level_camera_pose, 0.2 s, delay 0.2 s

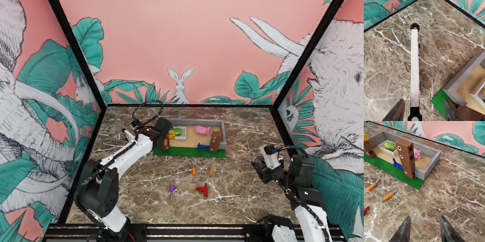R 325 700 352, -39 52 76, 89 -2 46, 40. L -183 732 478, -48 71 52, 69 -6 72, 51. Camera 884, 0 77 64, 100 -1 0
R581675338461552576589498546040 L454683369452571552569494572051

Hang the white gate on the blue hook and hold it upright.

R580673337455551574585500552040 L451683369446569549567499574052
